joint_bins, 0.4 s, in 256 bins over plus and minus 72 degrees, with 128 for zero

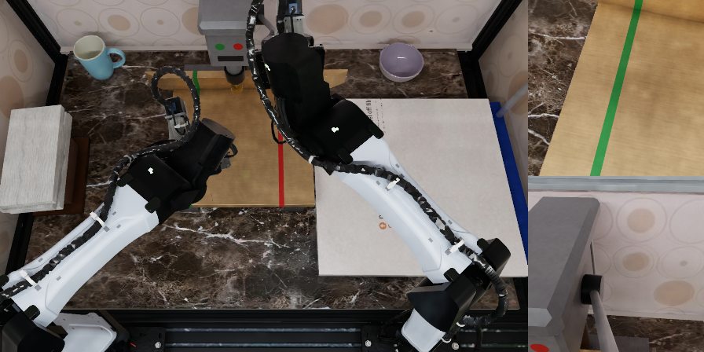R joints 42 104 112 -26 33 10, 460 -38 412, 96 9 -27, 9 -100 0, 32. L joints -39 88 77 -47 -34 -44, 351 138 233, 70 15 -69, 24 -97 3, 91. Camera -6 -15 942, 39 1 -92, 0 -100 -1

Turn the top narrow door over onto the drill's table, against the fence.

128 128 128 128 128 128 0 157 138 136 129 123 129 254
